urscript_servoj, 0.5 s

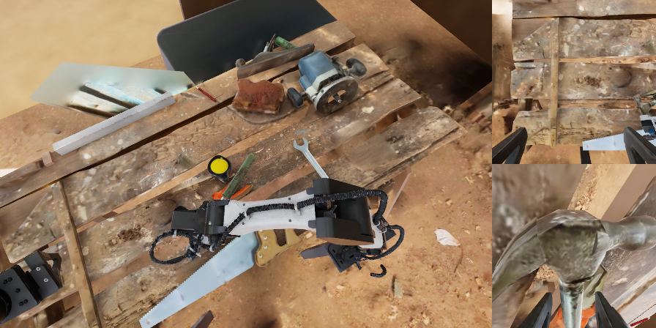R joints 58 122 88 -44 16 -62, 277 40 28, 34 1 -94, 83 47 31, 41. L joints 12 77 99 -83 6 11, 281 351 319, 50 -1 -86, -1 -100 0, 94. Camera 103 23 784, 33 -19 -92, -50 -87 0
servoj([1.0052, 2.1286, 1.5281, -0.7666, 0.2879, -1.0837]) # right
rq_move(144) # right
servoj([0.2047, 1.3426, 1.7326, -1.4438, 0.1064, 0.1916]) # left
rq_move(0) # left

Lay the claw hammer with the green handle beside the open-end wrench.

servoj([1.0052, 2.1291, 1.5239, -0.7579, 0.2742, -1.0846]) # right
rq_move(141) # right
